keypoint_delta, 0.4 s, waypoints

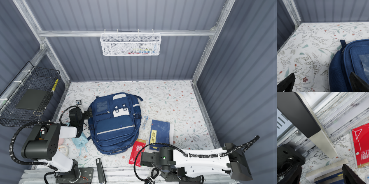R 88 829 145, -6 100 6, -80 -9 60, 68. L -411 816 511, -21 41 89, 98 11 18, 93. Camera 903, -1 78 63, 100 1 0

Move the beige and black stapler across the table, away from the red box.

R479488501521480445478491363 L500500500500500500500500500
